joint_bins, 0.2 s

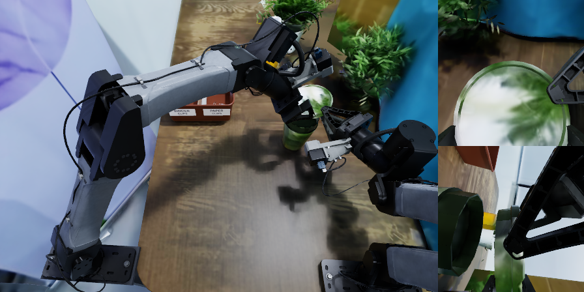R joints -2 75 13 56 -36 -102, 330 -221 171, 82 57 -8, -2 17 99, 21. L joints -47 129 116 -31 22 21, 365 -173 174, 17 -74 -65, -98 -22 -1, 91. Camera -70 -8 644, 53 6 -84, 6 -100 -3

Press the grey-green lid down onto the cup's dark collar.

129 128 128 127 127 128 50 128 128 128 128 128 128 254
